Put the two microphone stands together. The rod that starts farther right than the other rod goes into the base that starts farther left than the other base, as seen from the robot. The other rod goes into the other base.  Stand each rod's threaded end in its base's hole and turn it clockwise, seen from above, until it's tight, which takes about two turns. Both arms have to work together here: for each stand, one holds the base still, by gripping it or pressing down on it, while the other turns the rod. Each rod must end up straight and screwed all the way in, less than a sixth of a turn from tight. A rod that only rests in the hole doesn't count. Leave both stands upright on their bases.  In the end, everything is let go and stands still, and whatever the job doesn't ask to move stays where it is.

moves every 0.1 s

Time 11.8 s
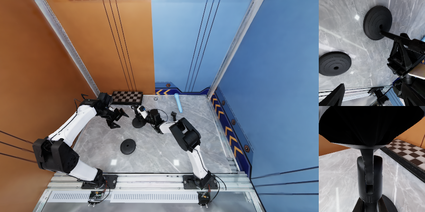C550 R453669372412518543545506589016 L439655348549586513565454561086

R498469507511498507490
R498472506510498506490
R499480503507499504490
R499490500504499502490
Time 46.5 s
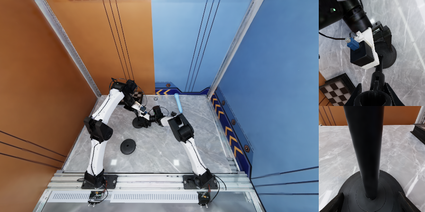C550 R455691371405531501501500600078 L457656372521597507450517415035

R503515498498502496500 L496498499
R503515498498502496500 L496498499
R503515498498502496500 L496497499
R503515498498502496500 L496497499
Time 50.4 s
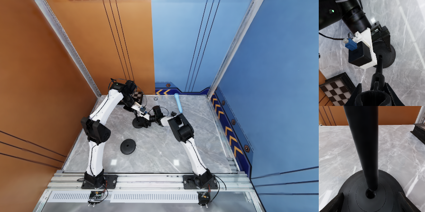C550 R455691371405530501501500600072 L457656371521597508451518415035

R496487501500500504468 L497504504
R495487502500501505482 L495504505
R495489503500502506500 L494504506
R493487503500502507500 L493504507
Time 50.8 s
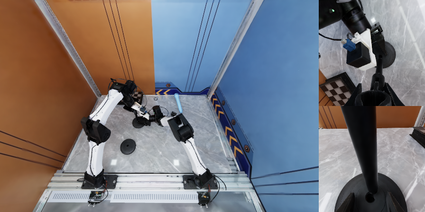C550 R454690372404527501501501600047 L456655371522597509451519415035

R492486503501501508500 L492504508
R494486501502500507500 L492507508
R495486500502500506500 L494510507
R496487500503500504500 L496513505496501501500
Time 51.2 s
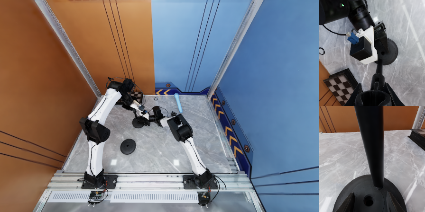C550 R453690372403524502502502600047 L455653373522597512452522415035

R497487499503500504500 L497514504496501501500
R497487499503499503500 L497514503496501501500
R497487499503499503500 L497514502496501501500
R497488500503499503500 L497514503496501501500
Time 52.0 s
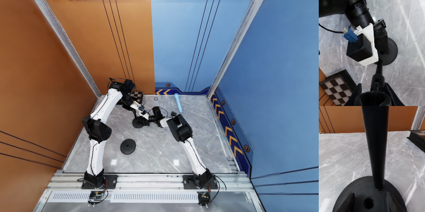C550 R452690372403523503504501600047 L454656374521597509451518415035

R500489501502499502500
R499490501502499502500
R500490501502499502500
R500490501
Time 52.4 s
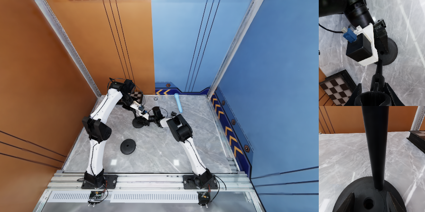C550 R452689372403523503504501600047 L454656374521597509451518415035

R500491500
R500492500
R500492500
R500493501
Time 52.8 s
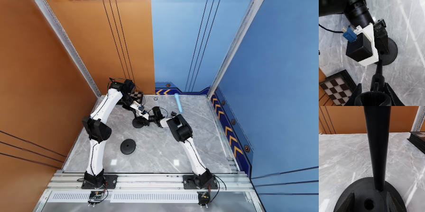C550 R452689372403522503503501600047 L454656374521597509451518415035

R500493501
R499494501
R499494501
R499494501
R500494501
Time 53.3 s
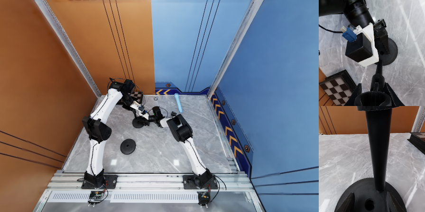C550 R452688372402522502503501600047 L454656374521597509451518415035

R500495501
R499498501
hold
hold
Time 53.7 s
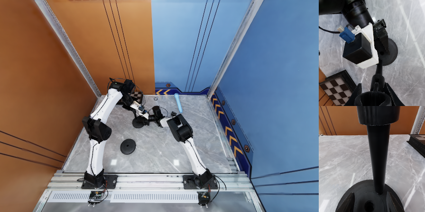C550 R452687372402521503503500600047 L454656374521597509451518415035

hold
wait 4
R500502500
R501503500
R501503500
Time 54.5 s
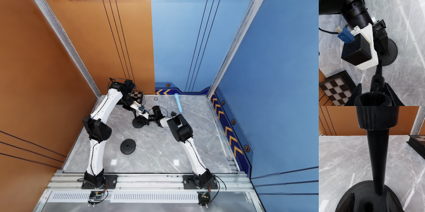C550 R452686372402521503502499600047 L454657374521597508451518415035

R501503500
R500503499
R500503499
R499503503501500502500 L499499499
R499502508503500504500 L499501499
R495502510505500507500
R493505509506499507500
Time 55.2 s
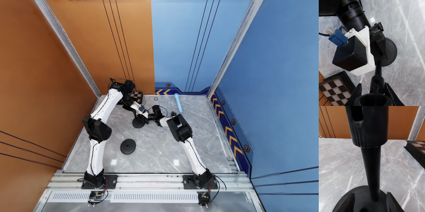C550 R451684375401517503503495600047 L454657373521597508451517414035

R495510505503499505500 L500500499
R494509501502499504495
R493506500502499504495
R492505500502500504500
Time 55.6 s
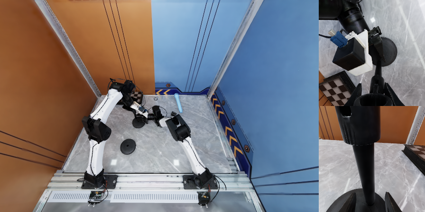C550 R449684376401512504503492600042 L454657373521597508451518415035

R492508500
R491510499
R493511498
R495511499
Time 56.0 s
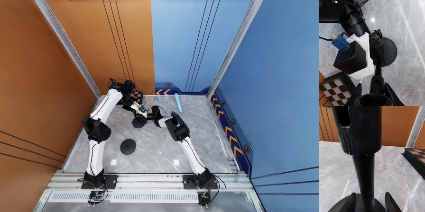C550 R447683376401510503502491600042 L454657373521597508451518415035

R498512500
R498512500
R498512500
R498512500
R498511500
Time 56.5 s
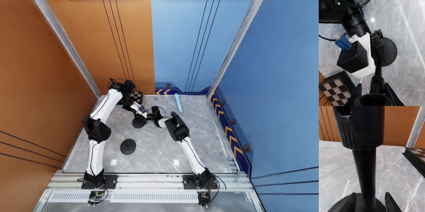C550 R447685376401510503502492600042 L454657373521597508451518415035

R499508500
R499503500
hold
hold
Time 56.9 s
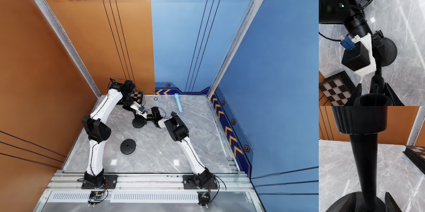C550 R447686376401510504503492600042 L454657373521597508451518415035

hold
hold
hold
R501501500500500499460
R501501500500500499460
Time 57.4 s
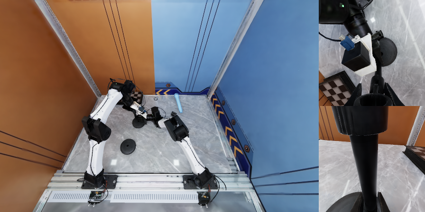C550 R447686376401510504503492600017 L454657373521597508451518415035

R501501500500500499481
R501501500500500499485
R501501500500500499485
R501501500500500499485
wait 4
L499500500500500500512
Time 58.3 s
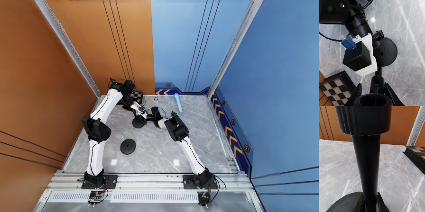C550 R447686376401510503502491600015 L454657373521597508451518415037

L499500500500500500512
L500499501500500500507
L501497501
L501496502
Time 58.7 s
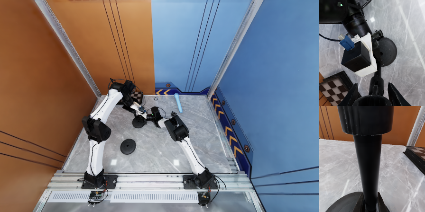C550 R447686376401510503502490600015 L454658373521597508451517415046

L501497502
R500500500 L501497501501500499512
R500499500 L501498500499500500512
R501497499 L501498498499500500506
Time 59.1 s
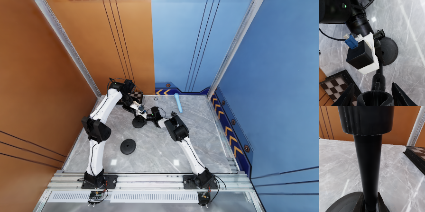C550 R447686376401511503502490600015 L454656374521597510451519415057

R502494499498500499490 L503497498
R504494496497500497490 L503499496499501499500
R507493493496500496490 L503497497
R508493491495500496490 L504496497
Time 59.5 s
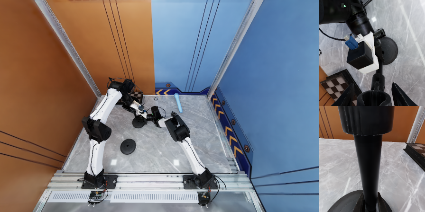C550 R448686375401515504503494600015 L454655374521597510451519415057

R508494491496499496490 L505495497
R507494492497499496490 L505496497
R507494492497499496490 L506497496499501498500
R508495492497499497490 L506499496
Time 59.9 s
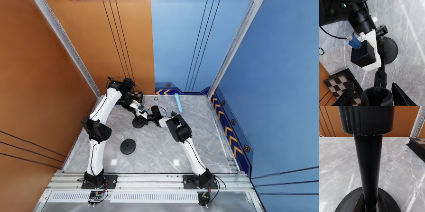C550 R449686373402520503503498600015 L454653373522597511451521415057

R507495495 L506499497
R506495496499499499490 L506499498
R505496497 L506501498
R505496497 L505504498
